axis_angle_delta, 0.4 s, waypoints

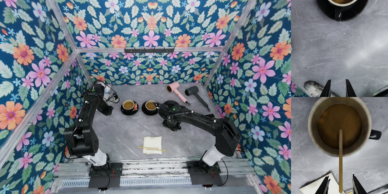R 234 -115 99, 12 -7 -99, -53 -84 0, 37. L 317 308 173, 16 -12 -98, -61 -79 0, 21. Camera -126 67 876, 64 -2 -77, -2 -100 0

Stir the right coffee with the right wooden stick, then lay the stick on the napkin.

right position: 0.1 0.0 -0.7; rotation: -0.31 0.93 -0.19 1.0; gripper: 3.6
left rotation: -0.40 -0.88 -0.26 0.1; gripper: 2.2
